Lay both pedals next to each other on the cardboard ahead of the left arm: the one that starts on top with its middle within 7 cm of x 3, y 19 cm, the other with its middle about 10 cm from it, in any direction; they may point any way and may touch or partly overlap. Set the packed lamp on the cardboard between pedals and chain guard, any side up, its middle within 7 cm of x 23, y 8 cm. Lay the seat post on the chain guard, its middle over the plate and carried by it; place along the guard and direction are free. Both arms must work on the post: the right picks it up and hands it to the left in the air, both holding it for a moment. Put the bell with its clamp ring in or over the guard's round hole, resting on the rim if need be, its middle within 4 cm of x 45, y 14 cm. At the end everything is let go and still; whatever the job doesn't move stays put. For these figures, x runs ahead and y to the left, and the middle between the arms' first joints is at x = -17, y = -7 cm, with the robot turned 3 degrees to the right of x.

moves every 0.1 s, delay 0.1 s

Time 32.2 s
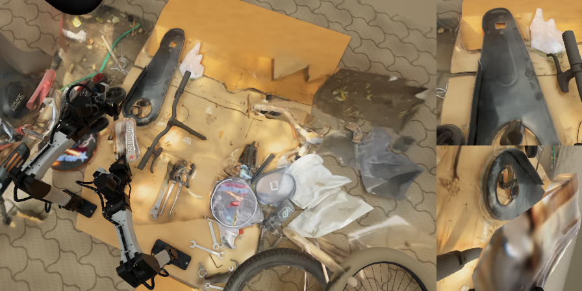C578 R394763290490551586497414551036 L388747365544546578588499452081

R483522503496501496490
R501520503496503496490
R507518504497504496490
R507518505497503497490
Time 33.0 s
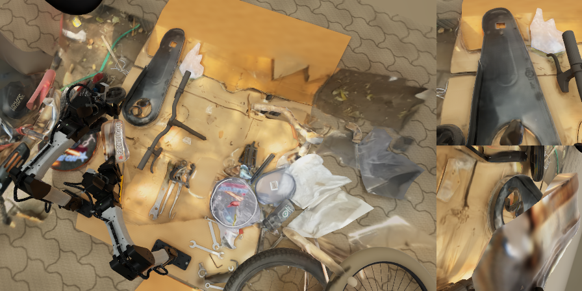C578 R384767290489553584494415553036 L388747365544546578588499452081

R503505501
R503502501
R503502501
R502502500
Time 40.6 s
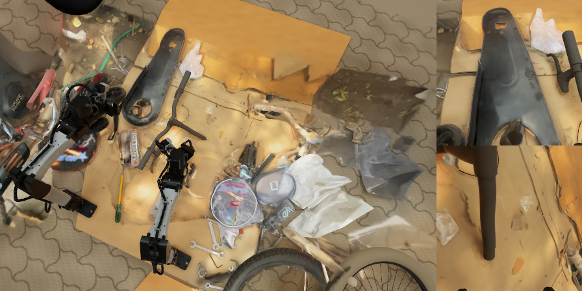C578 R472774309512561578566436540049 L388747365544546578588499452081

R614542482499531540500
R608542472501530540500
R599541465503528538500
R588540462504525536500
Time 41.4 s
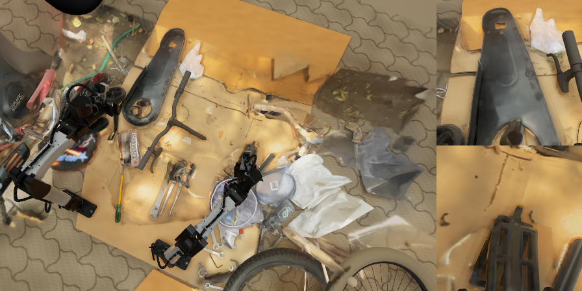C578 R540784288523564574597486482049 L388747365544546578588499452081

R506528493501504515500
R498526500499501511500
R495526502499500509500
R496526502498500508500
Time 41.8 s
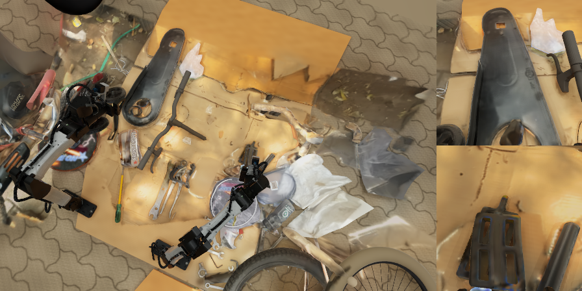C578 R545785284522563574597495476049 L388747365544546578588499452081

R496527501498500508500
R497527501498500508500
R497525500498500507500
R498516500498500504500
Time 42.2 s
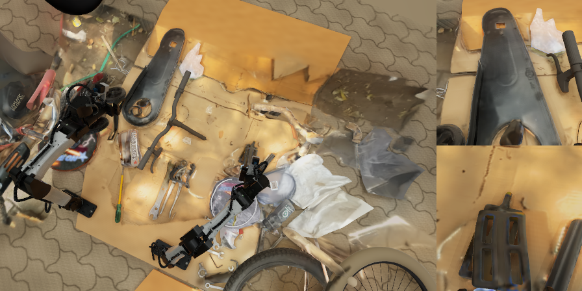C578 R544789285519565574597499476049 L388747365544546578588499452081

R499505500
R500498500
R500497500
R500497500
R500497500
R500497500
R500497500
R500497500
R500497500
R500497500
R500498500
R502506509500500500540
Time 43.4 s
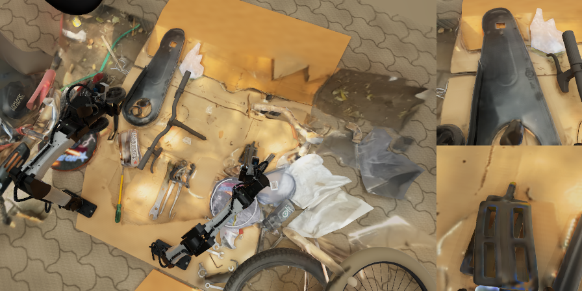C578 R543792285517566573597501476049 L388747365544546578588499452081

R503514518500500500540
R505523526500500500525
R502536529499500501505
R502542527
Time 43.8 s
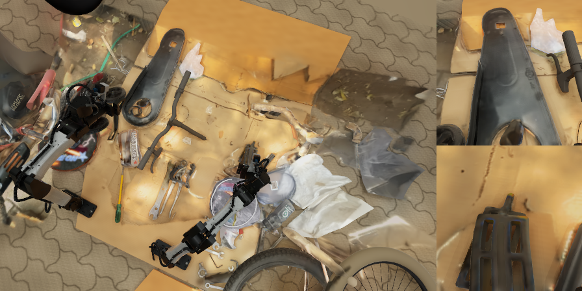C578 R545793289517565574597501477092 L388747365544546578588499452081

R505539524
R509533521
R510529518501503497500
R510526515500503497500
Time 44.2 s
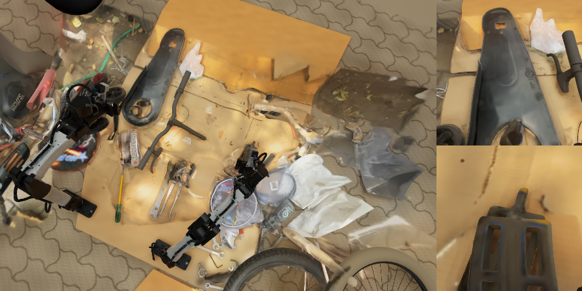C578 R544804295513566574598504479093 L388747365544546578588499452081

R508524513500503497500
R507517510500502496500
R506513507500502497500
R506509505500502497500
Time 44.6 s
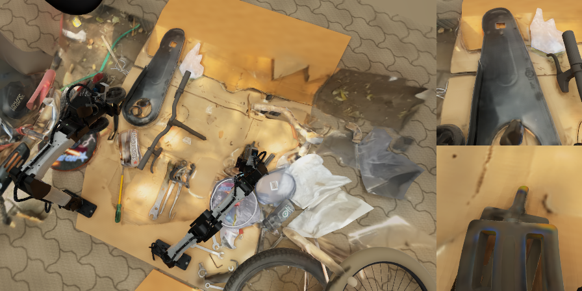C578 R545808298513566574598504478093 L388747365544546578588499452081

R506509505500502497500
R505510504499502497500
R505511504499502497500
R504510503499502498500
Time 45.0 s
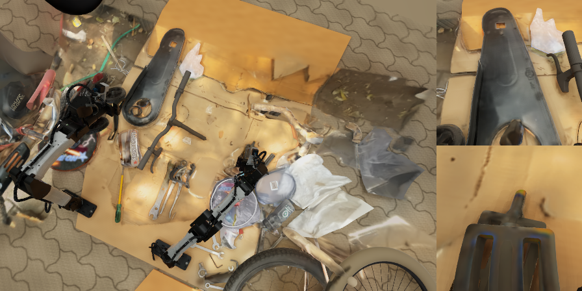C578 R545808298515566574598503478093 L388747365544546578588499452081

R502507502
R501502501500501499460
R501498501500501499460
R501498500500501500460
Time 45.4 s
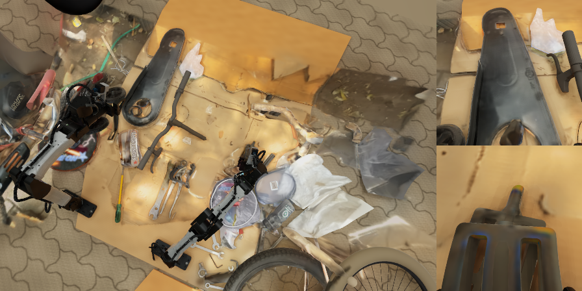C578 R546811299516566573597502477072 L388747365544546578588499452081

R500498500500500500460
R500499500500500500460
R500499500500500500460
R499483500
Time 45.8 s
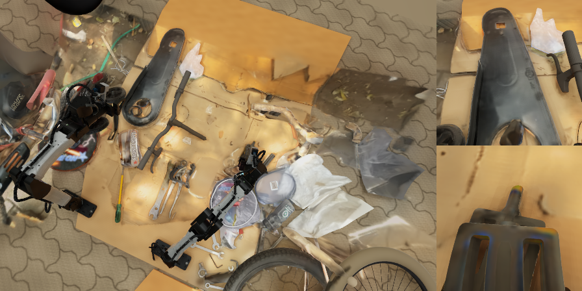C578 R546811299517566573597501477069 L388747365544546578588499452081

R498468500
R488449499
R479432499
R468416498
R473419499504499497490
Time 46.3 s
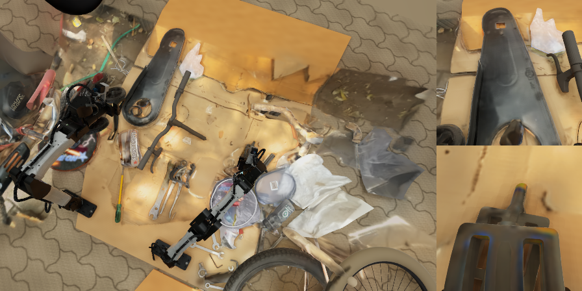C578 R543807299516569570597503475069 L388747365544546578588499452081

R471414497505499497490
R468421493503500498490
R463426489
R458423489
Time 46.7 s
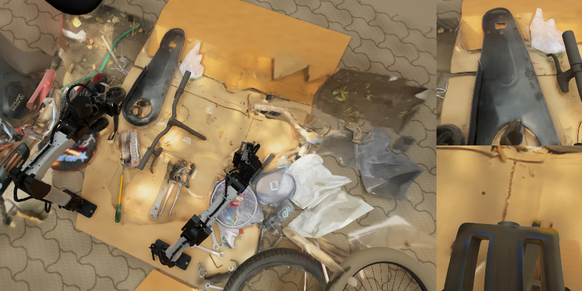C578 R536787301517566573597501476069 L388747365544546578588499452081

R467438490
R469431490
R470423489503500499490
R477432489503501498490
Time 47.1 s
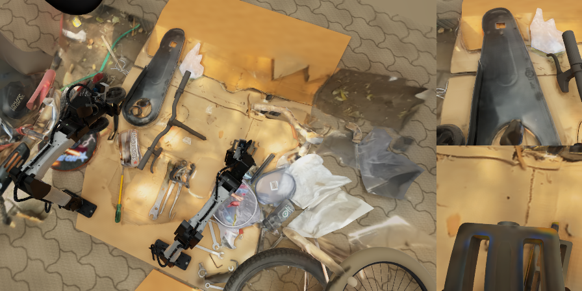C578 R527776301515569571597502477069 L388747365544546578588499452081

R470421489504500497490
R476435488504500498490
R483448488504500498490
R489461487503500498490
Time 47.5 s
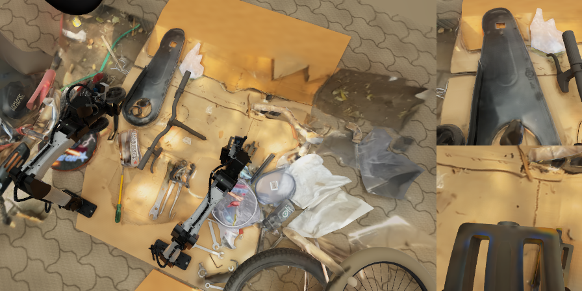C578 R521763301516568571597502477069 L388747365544546578588499452081

R493469487503500498490
R494469489503500498490
R495467490504500497490
R495468491505500497490
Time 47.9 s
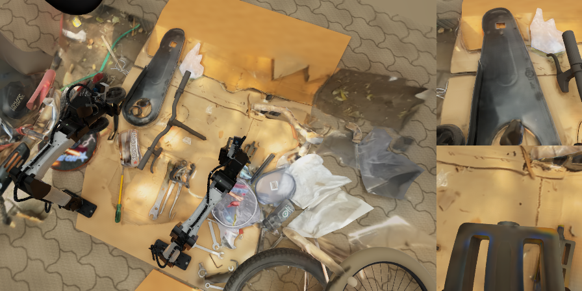C578 R520762300515570570597503477069 L388747365544546578588499452081

R497470494505500497490
R499480496504500498490
R501496500
R502507502
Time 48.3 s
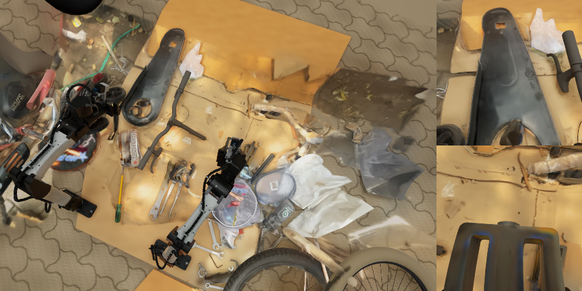C578 R518752298518565574597500477069 L388747365544546578588499452081

R501510503
R501510503
R501510503
R501509503
R501509503
R501509503
R501509503
R501508503
R500506503
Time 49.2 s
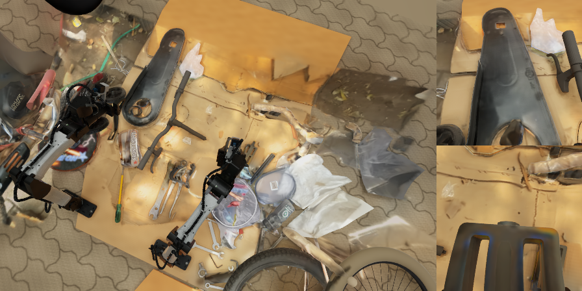C578 R518753298518566573597500476069 L388747365544546578588499452081

R500503502
hold
R499497500
R500497500
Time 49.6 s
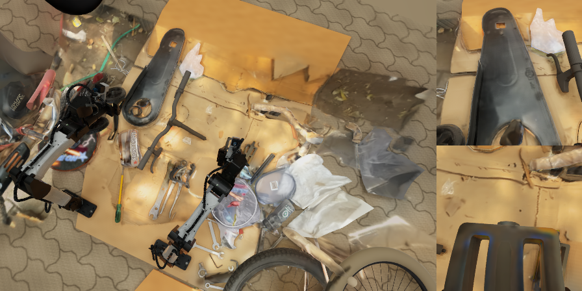C578 R518755299517566573597501477069 L388747365544546578588499452081

R500498500
R500498500
R500498500
R500498500
R500498500
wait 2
R496499502
R484503510500497500490
R467507520499495500490
R442513532499491500490
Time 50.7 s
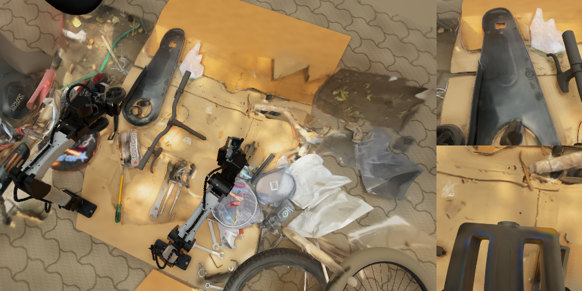C578 R517754300516566574597501477069 L388747365544546578588499452081

R417519542498487500490
R398522544498486499490
R387519540500485497490
R377518533501485496490
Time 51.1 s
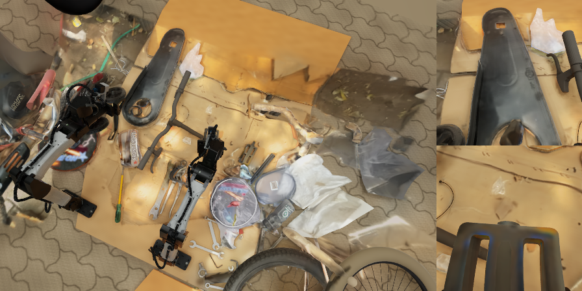C578 R489763313500568573600504496069 L388747365544546578588499452081

R368513522502485496490
R361506511505485496490
R357502497507485496490
R358501483508485497490
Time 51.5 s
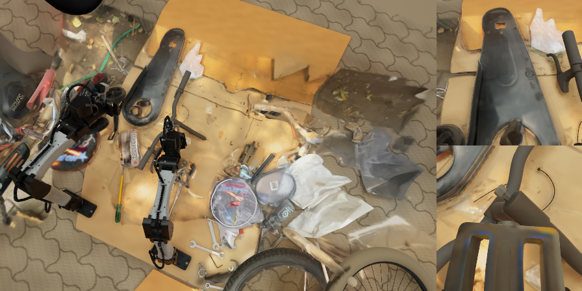C578 R440778320482572567598505520069 L388747365544546578588499452081

R364500470509485498490
R374499460509487499490
R386499451509488499490
R399497447509490500490
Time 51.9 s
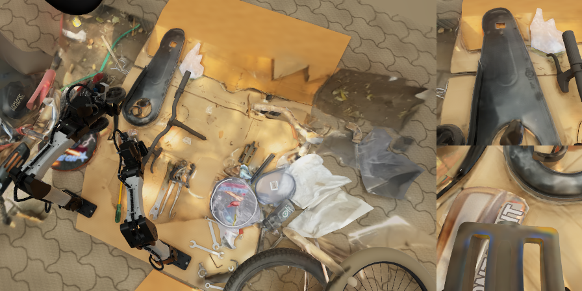C578 R390787307466572560589505545069 L388747365544546578588499452081

R415494445509491500490
R432491449509493501490
R449488457509496501490
R466485468509499502490
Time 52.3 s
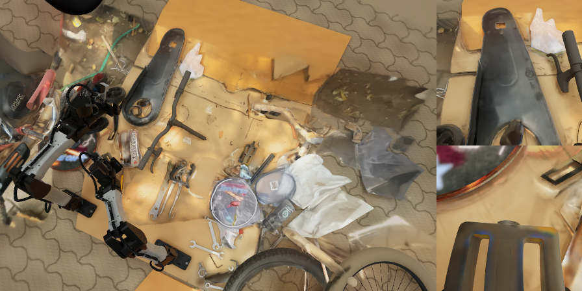C578 R359794286455571553579504561069 L388747365544546578588499452081

R482482483509502502490
R497479496508504501490
R504477505508505501490
R507477506507506501490
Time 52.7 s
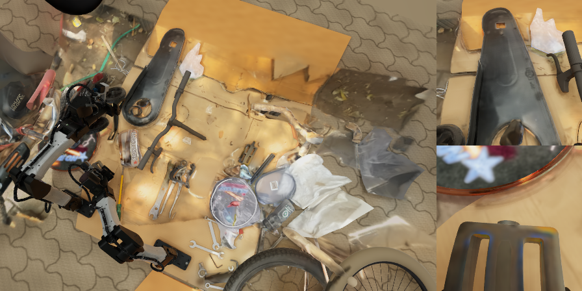C578 R350796278452570553576504565069 L388747365544546578588499452081

R507478505506505500490
R508479504506505500490
R508480504506504500490
R507482503505504500490
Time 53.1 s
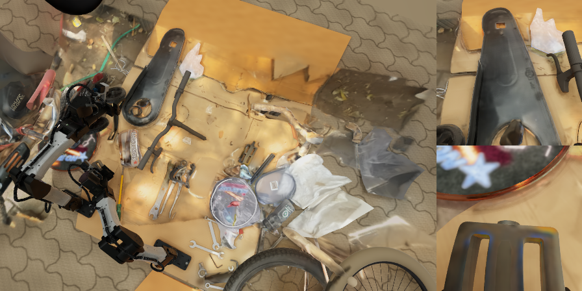C578 R351794278452568555577503564069 L388747365544546578588499452081

R504488503503503500490
R502497502
R500504500
R499505499
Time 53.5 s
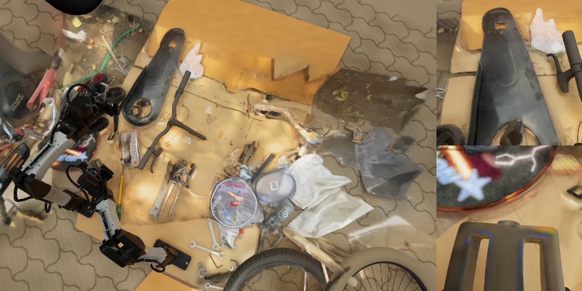C578 R352789280454566560579500561069 L388747365544546578588499452081

R499505499
R499505499
R499505499
R499505499
R499504499
R499504499
R499504499
R495515503
R492525507
R488535511
R486541514
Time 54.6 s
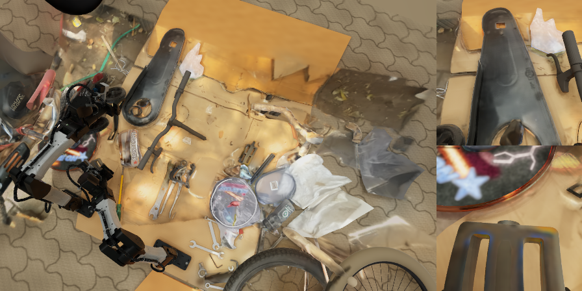C578 R352792280454566559579500561069 L388747365544546578588499452081

R484537516
R482529518503499502490
R481520520504499504490
R482518519505499504490
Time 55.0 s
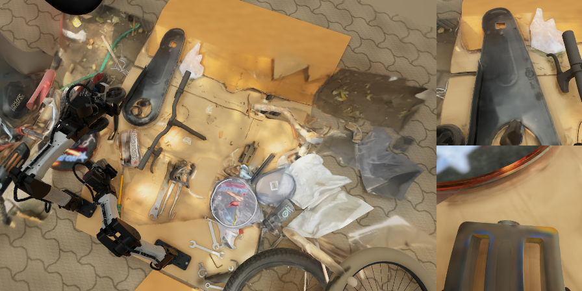C578 R350807282457570557579500561069 L388747365544546578588499452081

R485515515504499503490
R489513510503499503490
R492507508503499502490
R492501507503499502490
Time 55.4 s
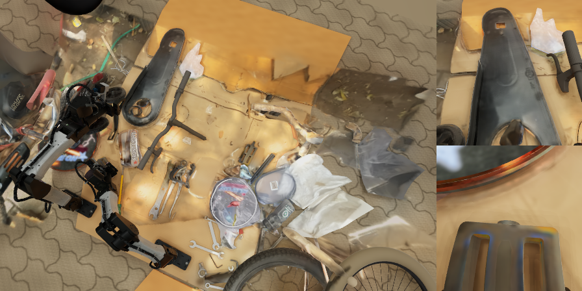C578 R348812285456569558579500561069 L388747365544546578588499452081

R493500506503499502490
R494502505
R494502505
R495503504
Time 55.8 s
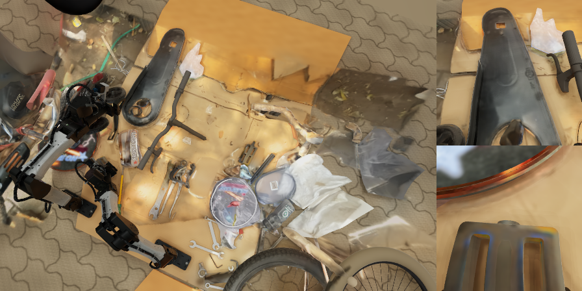C578 R347812286455567559579500561069 L388747365544546578588499452081

R496503503501499500520
R497501502501499500520
R497499502501499501518
R500503499
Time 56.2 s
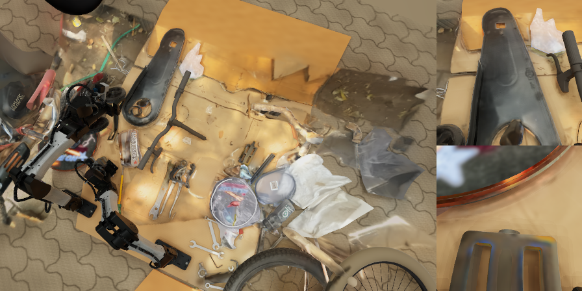C578 R345811287453565560579500561087 L388747365544546578588499452081

R503508496497500498500
R504510496497500497500
R504498496497500497500
R504485495497500497500
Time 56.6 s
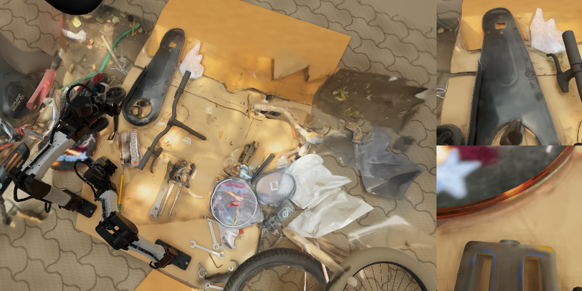C578 R345810288453564561579500561087 L388747365544546578588499452081

R507469491497500498500
R510454488
R516437481
R520423477
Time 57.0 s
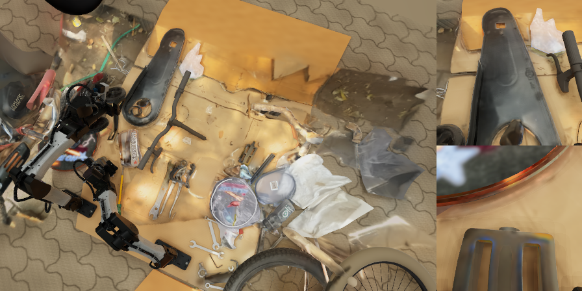C578 R346808286455568558579500561087 L388747365544546578588499452081

R524423472
R528434468
R524464473497500497500
R518487479496500496500
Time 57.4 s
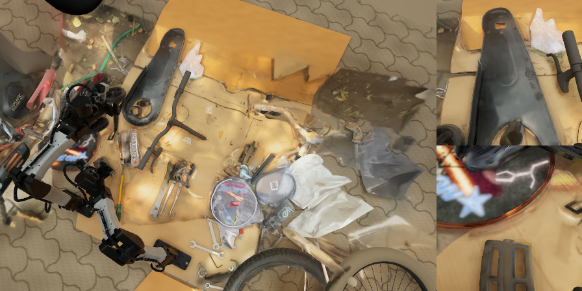C578 R350784282452562562579501561087 L388747365544546578588499452081

R514503484495500496500
R512507486496500496500
R510502488497500497500
R508498490
